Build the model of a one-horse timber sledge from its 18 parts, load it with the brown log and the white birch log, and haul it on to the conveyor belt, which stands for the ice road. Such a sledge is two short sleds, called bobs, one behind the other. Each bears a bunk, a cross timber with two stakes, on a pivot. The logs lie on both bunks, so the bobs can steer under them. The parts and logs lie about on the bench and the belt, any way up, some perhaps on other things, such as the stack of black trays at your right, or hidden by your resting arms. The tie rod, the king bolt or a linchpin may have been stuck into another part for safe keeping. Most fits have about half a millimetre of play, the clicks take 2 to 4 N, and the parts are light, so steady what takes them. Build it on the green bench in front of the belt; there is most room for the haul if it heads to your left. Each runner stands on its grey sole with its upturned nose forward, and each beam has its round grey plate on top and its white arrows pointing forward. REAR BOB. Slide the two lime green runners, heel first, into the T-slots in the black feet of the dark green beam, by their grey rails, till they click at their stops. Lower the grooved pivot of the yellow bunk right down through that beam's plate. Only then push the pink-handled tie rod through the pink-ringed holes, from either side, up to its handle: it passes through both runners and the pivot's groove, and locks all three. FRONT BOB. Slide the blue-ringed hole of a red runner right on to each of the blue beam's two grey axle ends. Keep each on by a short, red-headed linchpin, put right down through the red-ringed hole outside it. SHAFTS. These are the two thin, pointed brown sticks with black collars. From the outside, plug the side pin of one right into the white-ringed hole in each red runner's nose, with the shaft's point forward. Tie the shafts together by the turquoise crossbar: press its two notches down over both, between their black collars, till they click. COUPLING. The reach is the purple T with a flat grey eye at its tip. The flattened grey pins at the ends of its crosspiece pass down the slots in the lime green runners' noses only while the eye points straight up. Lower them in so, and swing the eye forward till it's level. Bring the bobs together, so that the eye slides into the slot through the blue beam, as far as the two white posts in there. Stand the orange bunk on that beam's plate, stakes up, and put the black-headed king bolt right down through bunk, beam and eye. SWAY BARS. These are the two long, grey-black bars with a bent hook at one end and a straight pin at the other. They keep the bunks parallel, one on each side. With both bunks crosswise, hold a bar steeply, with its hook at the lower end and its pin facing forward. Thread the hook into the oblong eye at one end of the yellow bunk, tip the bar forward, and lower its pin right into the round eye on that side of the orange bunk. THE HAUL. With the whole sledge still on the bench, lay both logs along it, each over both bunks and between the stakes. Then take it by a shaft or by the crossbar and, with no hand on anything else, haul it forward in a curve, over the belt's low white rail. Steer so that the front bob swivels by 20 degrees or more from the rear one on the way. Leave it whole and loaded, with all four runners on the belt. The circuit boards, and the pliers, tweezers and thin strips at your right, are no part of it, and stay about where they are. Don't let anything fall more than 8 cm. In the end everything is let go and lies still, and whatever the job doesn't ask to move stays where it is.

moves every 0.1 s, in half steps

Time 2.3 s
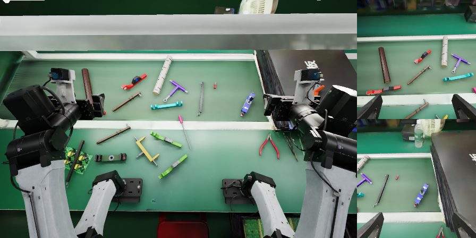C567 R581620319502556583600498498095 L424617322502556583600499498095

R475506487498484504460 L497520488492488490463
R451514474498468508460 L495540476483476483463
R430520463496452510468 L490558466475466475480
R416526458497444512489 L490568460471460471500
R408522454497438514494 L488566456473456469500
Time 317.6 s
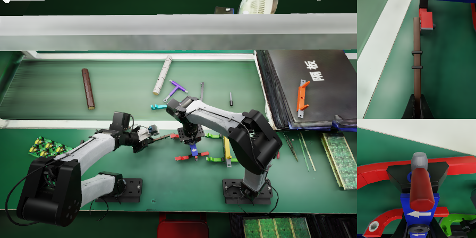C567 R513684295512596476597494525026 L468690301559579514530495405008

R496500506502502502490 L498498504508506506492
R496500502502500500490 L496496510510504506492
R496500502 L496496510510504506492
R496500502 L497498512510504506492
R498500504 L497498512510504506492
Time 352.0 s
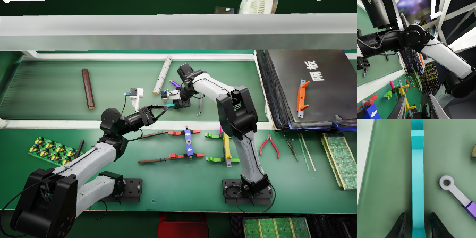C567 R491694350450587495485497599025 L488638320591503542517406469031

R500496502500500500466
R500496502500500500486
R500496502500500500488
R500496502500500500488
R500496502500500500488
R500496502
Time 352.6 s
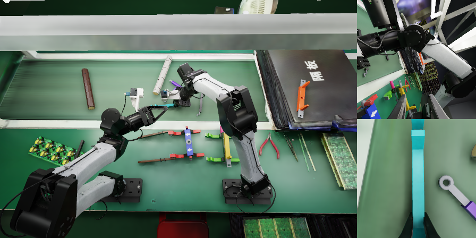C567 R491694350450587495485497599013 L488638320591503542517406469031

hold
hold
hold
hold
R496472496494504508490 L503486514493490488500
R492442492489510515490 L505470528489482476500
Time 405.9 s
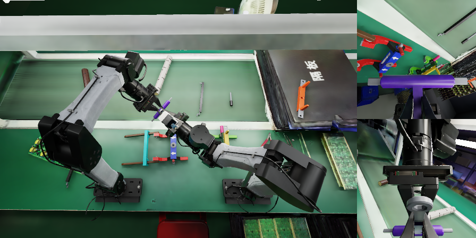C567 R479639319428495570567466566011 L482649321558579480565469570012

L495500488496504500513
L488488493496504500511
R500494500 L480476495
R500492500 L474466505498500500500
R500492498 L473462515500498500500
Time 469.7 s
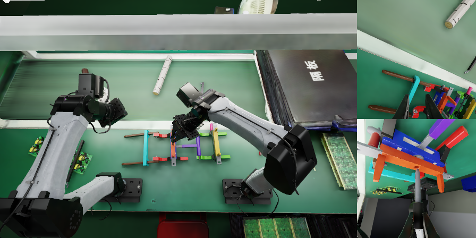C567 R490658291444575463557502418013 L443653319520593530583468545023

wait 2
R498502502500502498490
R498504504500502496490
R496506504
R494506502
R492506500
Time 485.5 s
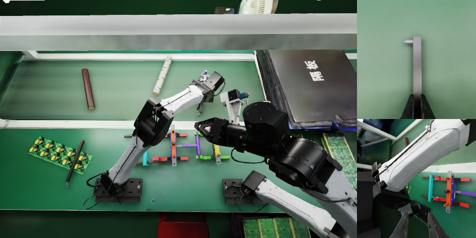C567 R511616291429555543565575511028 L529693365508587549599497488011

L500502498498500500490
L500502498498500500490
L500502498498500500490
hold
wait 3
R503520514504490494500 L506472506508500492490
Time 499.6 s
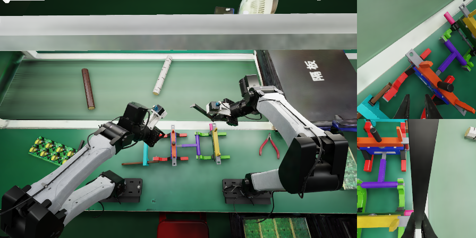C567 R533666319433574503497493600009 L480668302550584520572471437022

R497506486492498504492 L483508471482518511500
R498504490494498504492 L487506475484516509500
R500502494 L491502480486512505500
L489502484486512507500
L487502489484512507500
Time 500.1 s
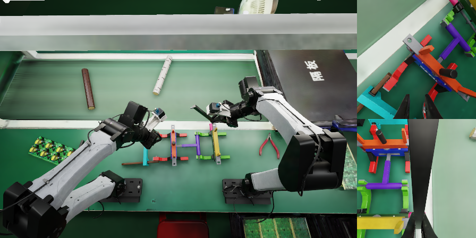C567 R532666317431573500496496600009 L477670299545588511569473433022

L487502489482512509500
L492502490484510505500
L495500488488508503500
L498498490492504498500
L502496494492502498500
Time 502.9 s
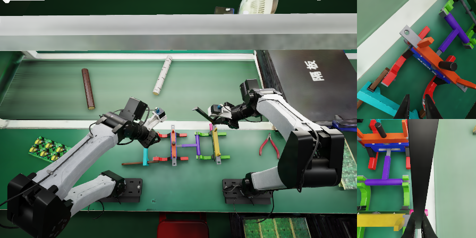C567 R534670317431573499496497600009 L476670298543590503567470432022

R502502504
R502502504
R502502504
R502502504
hold
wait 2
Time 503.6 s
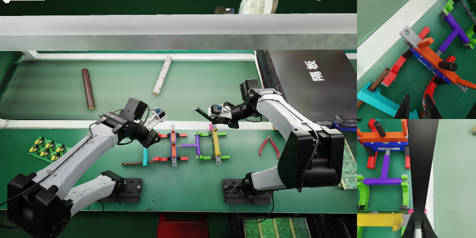C567 R534670317432573500496496600009 L476670298544590503567470432022

hold
hold
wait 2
R502504500
R506508502500502502492
R506508500
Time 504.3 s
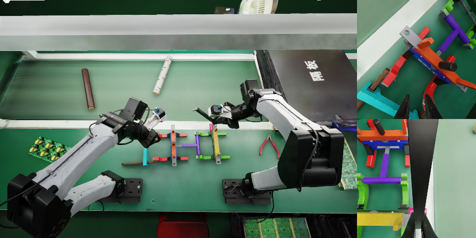C567 R535671317432574500496496600009 L476670298544590503567470432022

R504506500
hold
R498498500
R498496500
R498496500
R498496500
R498496500
R498496500
R498496500
R498496500
R498496500
R498496500
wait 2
R502504502499502486492
R506510502499504472492
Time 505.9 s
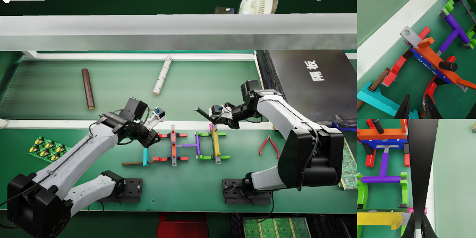C567 R535672317433574500497497600009 L476670298543590503567470432022

R506512502498506462492
R504508504502504456492
R504506504504506454492
R506506504504506452492
R508506506504508452492
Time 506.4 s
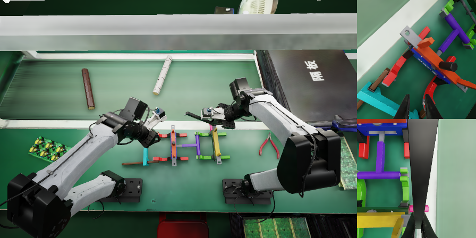C567 R534674316451587500495497600009 L476670298543590503567470432022

R510506506502508452492
R512506505502508452492
R512506505504508450492
R514510505504508450492
R516512505504508448492
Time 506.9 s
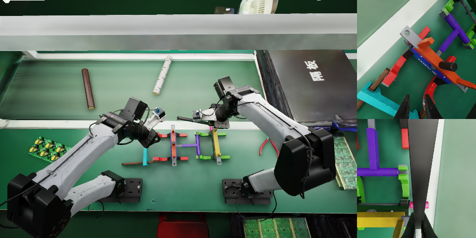C567 R532674316473596501493497600009 L476670298543590503567470432022

R518510505504510448492
R518510503504510446492
R518508503504508446492
R520506503503508444492
R516504503504506454492
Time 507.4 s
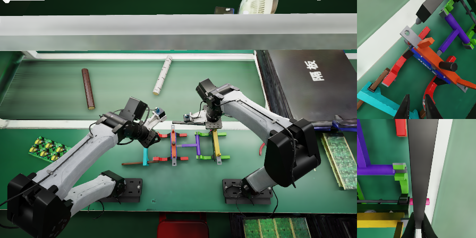C567 R531676316500600501493499600009 L476670298543590503567470432022

R512502505504504462492
R508500506505502470492
R504500506505500474492
R504500506505500480492
R508498506505500484492
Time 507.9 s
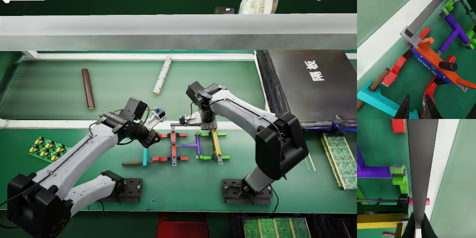C567 R530677316512599501493500600009 L476670298543590503567470432022

R510496506505502488492
R510496506506502490492
R508496506504500490492
R508496504504500490492
R506496504504500492492
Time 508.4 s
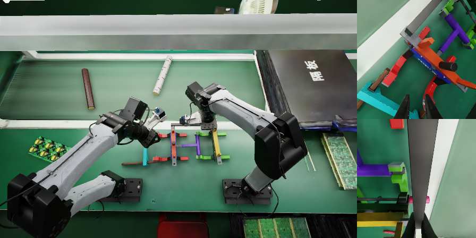C567 R531677316515599502493499600009 L476670298543590503567470432022

R504498504504500494492
R502498504
R500500504
hold
hold
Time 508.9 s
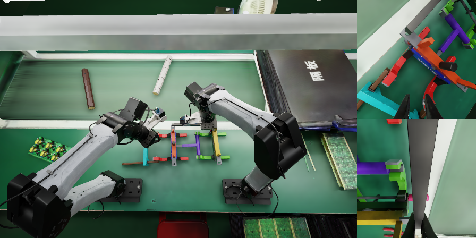C567 R532676317518598503493498600009 L476670298543590503567470432022

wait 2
R500500500500502498492
R502500500500502494492
R506502500500502492492
R510502498500504490492
R506502498499502488492
R498502498499500488492
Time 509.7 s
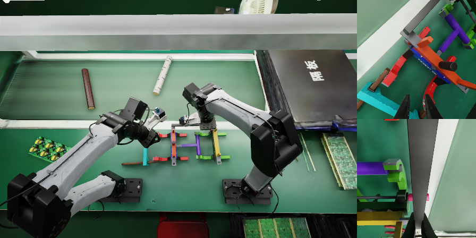C567 R532677317522597503494499600009 L476670298543590503567470432022

R496502500500500490492
R502500498500500494492
R508498498
R508498498
R506498498
R506498498
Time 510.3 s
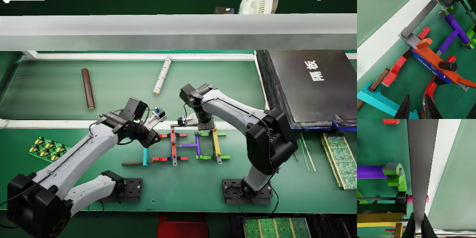C567 R531677317525597503493499600009 L476670298543590503567470432022

R506498498
R506498498
R504498498
R504500498
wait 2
R506498492498500498516
R511496485494502496516
R507478486494502496514
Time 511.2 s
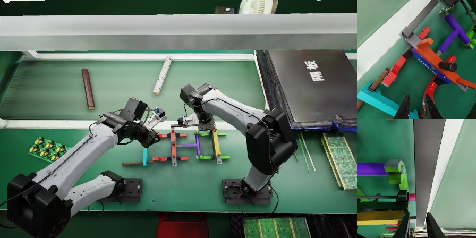C567 R532677316527596501493500600024 L476670298543590503567470432022

R501458488
R488442501502500502500
R477432513508500506500
R480450509506500506500
R488468503504500504500
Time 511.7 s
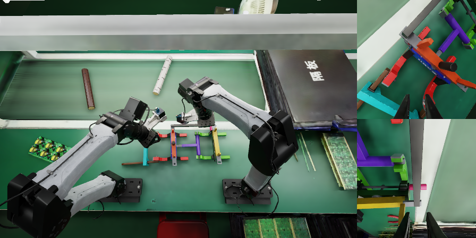C567 R531669317527596502494499600024 L476670298543590503567470432022

R496486496
R496490498
R494490500
R494490502
R492492502
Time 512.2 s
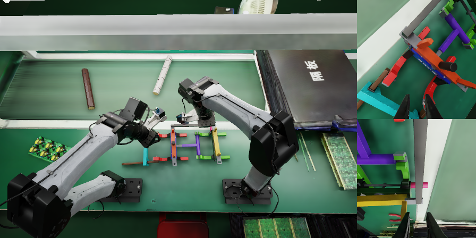C567 R531668316527596502494500600024 L476670298543590503567470432022

R494492502
R494496502
R496498502
hold
hold
hold
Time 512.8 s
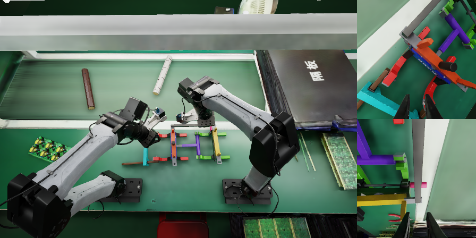C567 R530667316526596503494499600024 L476670298543590503567470432022

R490498502500508504500 L481482487500498504520
R484498503498518506500 L461462474498498506520
R478498505496528508500 L444444462498496508511
R482504501494524506500 L452450466498498508500
R484512497490528504500 L446456460498502508500
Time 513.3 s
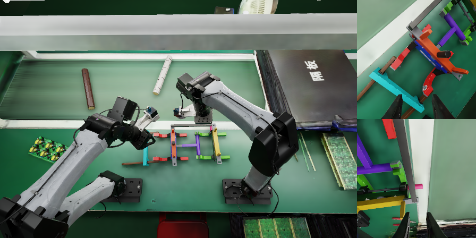C567 R527664318521598504504495600024 L469662295542590507570472434041

R484516495488532505500 L436462457496502510500
R478514497488536507500 L426456457500502510500
R474514497490540506500 L420456462504502510500
R474512497490542506500 L416466464506502510500
R476514497488540507500 L418478466504504510500
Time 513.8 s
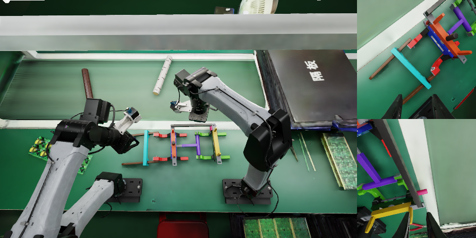C567 R522663318515599498525498597024 L454655292537592515577479439041

R474514499488540509500 L420488466504504510500
R472514499488540509500 L422492465504504510500
R472514499488540509500 L424494467506504508500
R472514501488542509500 L426494465504504506500
R472514501488542509500 L426494465506504506500
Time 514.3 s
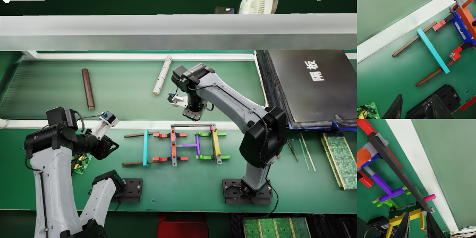C567 R516662318507600493546503589024 L434654288529593523584487448041

R470514503490542508500 L430492465506504504500
R480516503490530504500 L461492472504512502500
R478516505490530504500 L463494472504510500500
R476518507490530506500 L457494470504506500500
R472516507492534506500 L438494463506494500500
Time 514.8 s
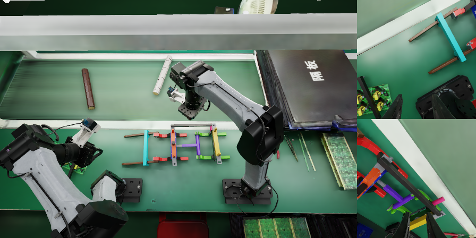C567 R511661318500600491562507578024 L420654283522593528589492455041

R478518507492528506500 L461492474
R476516509494528506500 L463494472506504498500
R473516513494530508500 L459492470508502500500
R467516516494532508500 L442492463510492500500
R471518515494526508500 L459492474508498500500
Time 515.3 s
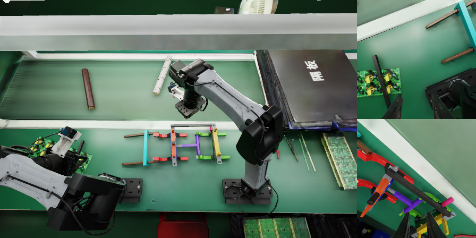C567 R508660319494599489574512566024 L406654276517593532594495465041

R471518515494526508500 L461496474510498500500
R471518515494528508500 L455500468510494502500
R467516519496532510500 L440502461512486503500
R471518517496528508500 L451500472512490505500
R471516517496528508500 L451510478512494505500
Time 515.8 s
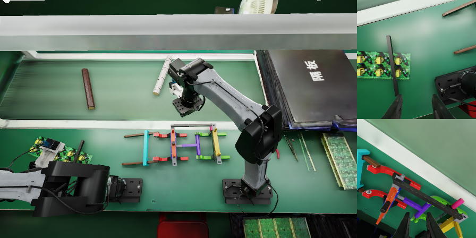C567 R504659319488599490583516553024 L395656268512593536597498475041

R467514517496528510500 L447520478512494507500
R463512520496530510500 L437530473512490507500
R467514517496526510500 L449524480512492507500
R465514518496526510500 L453536488512496507500
R467516517496528510500 L456546492512496507500
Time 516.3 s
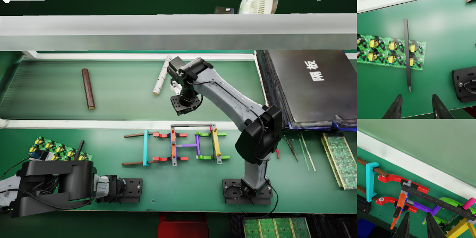C567 R500658320482598491589520540024 L385661262504592539598503483041

R465516518496528510500 L456558494512496505500
R467516516498526508500 L462554496510496504500
R471516513498520506500 L474548499510496502500
R476516511498516506500 L486542503512498497500
R480516511498512506500 L498538506512498493500
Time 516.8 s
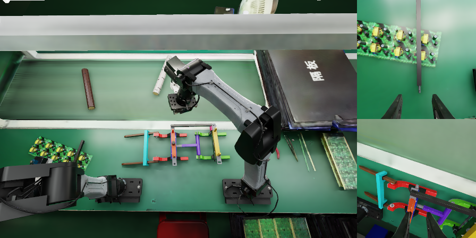C567 R496658321477597493593524526024 L377672258500591541599506487041

R482516511498510504500 L502532508512498491500
R484516509498508504500 L506526510512498491500
R486516507498506504500 L508522510512498491500
R486516509500506504500 L510522510512500491500
R486516509 L511520512512500489500
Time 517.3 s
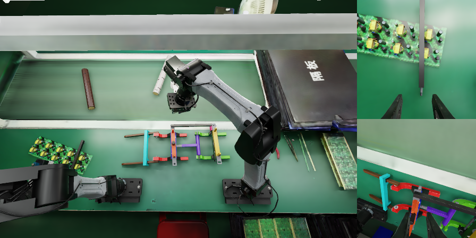C567 R495657321475597493594526522024 L376676257501591542599504489041

R486516507500504504500 L513520511512500489500
R488518507 L515516513510500492500
R490518506 L515510513510500492500
R494518504 L515506513510500492500
R494518504 L515504513510500492500
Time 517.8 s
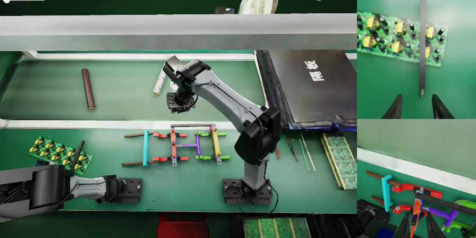C567 R494658322474596494594526520024 L375679257502591542599503489041

R494518504 L515502513510500492500
R494512504 L515502513510500494500
R496510504 L515502513508500494500
R498508502 L514500509506500494500
R500506502 L512500507504500494500
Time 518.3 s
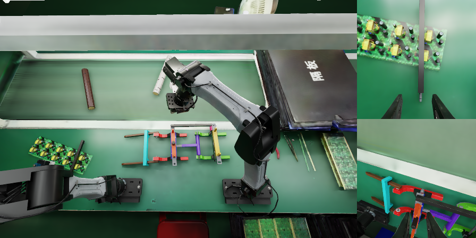C567 R493659322473596494594527520024 L376679258503589545599502489041

R500504500 L510500504
R500504500 L506500502
R500504500 L504500502
R500504500
R500504500
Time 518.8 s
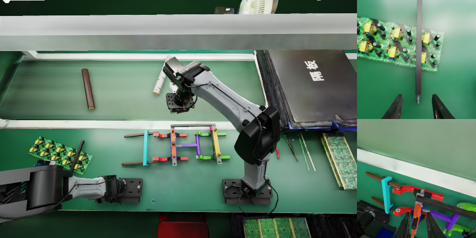C567 R493659322473596494594527520024 L377679259505589546599500489041

hold
hold
hold
hold
hold
L496516504500502500488
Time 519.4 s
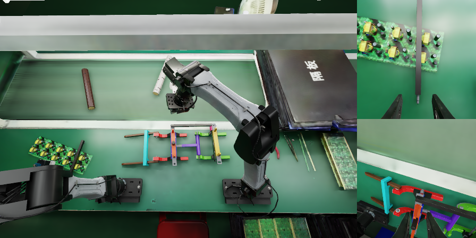C567 R493660322474596494594527520024 L377679259505589546599500489039

L494530508502502502488
L490538508502502502493
L486534509500502504500
L484528509500502506500
L486522509500502504500
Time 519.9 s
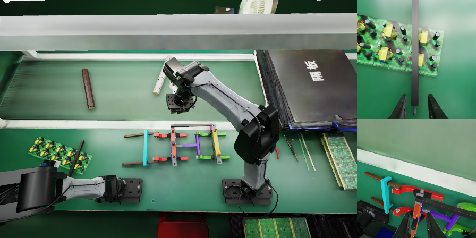C567 R493660322474596494594527520024 L379685260509588547599497488030

L488520509
L488520507500500502500
L490514504
L492512506
L494512506502500502500
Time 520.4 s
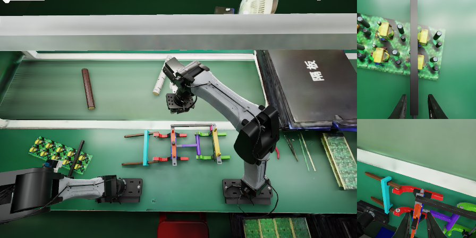C567 R493660322474596494594527520024 L379688261510588547599496487030

L494510506
L490508504
L490504502
L490502502
L490502502
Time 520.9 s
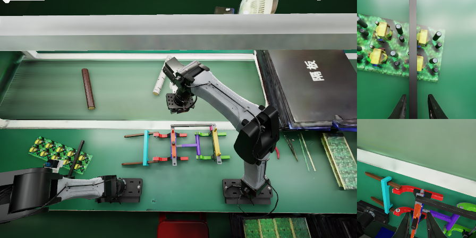C567 R493660322474596494594527520024 L379689261511587548599495487030

L490502502
L492502502
L494502502
hold
hold
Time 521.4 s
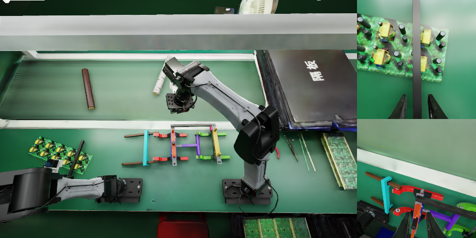C567 R493660322474596494594527520024 L378689262509587548599497487030

hold
hold
hold
L500500500500500500470
L502500500500500500470
L500500500500500500488
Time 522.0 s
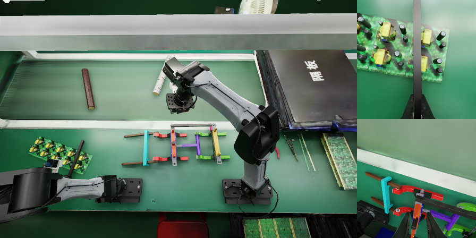C567 R493660322474596494594527520024 L378689262509587548599497487009

L500500500500500500491
L500500500498500500491
L500500500498500500491
hold
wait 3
R486498503490514502500 L506472502
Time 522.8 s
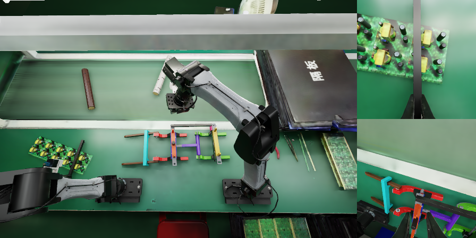C567 R493659322473596494594527520024 L378689262509587548599497487009

R472494503482528507500 L514446507500502502491
R464492504478534509500 L533428519502506504491
R466492498476536511500 L549422528504510506491
R470490495476534511500 L562428537506512504491
R468490495476536511500 L574436543508512502491
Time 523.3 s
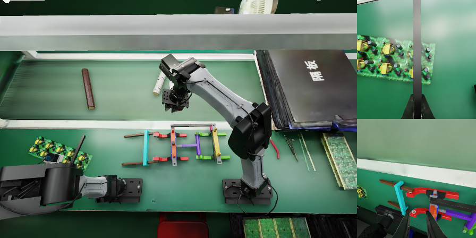C567 R486658324467594490594533498024 L383678266505588547598504482009

R466488498476536511500 L578440545510512500491
R466490500476534511500 L576440545510510500491
R464490502476534511500 L574440545510510500491
R464490502476534511500 L576440545510510498491
R464488504478534511500 L576442545510508498491
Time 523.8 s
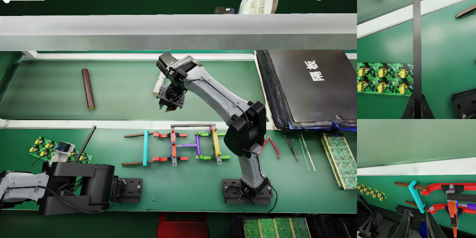C567 R480656324459590486590536474024 L396667274505587549595511472009

R462488504479534513500 L576442545510508498491
R460486508479534513500 L576442545510508498491
R460488508481534513500 L574444543510506498491
R462490508483530513500 L572448545510506500491
R466492506484526511500 L570450547510506502491
